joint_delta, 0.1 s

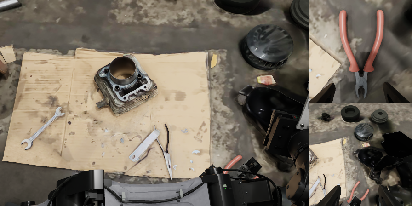R joints -13 73 93 -63 -11 -11, 331 -267 348, 74 4 -67, 6 -100 0, 61. L joints -67 127 107 -55 -9 -32, 218 -212 67, 25 -16 -95, -56 -83 -2, 77. Camera 66 -79 868, 39 12 -91, 29 -96 0

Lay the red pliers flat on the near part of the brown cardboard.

R500500500500500500499 L500526482545500499489
